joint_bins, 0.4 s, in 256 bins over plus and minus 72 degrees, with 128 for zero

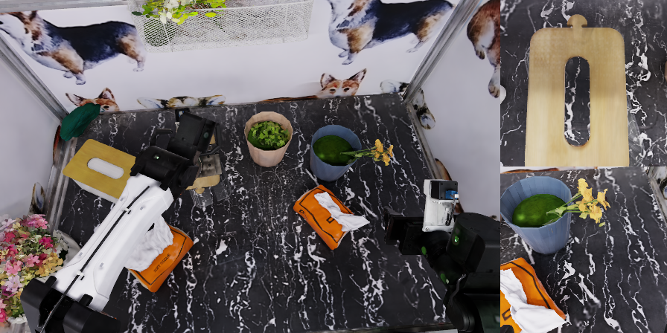R joints -6 43 48 -40 -1 0, 265 -327 237, 81 -6 -59, -7 -100 0, 89. L joints -29 111 105 -54 -17 -27, 447 120 198, 56 5 -83, 8 -100 0, 79. Camera 79 5 843, 47 -2 -88, -8 -100 -2

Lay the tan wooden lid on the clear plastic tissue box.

128 128 128 128 128 128 246 127 113 114 127 127 127 243
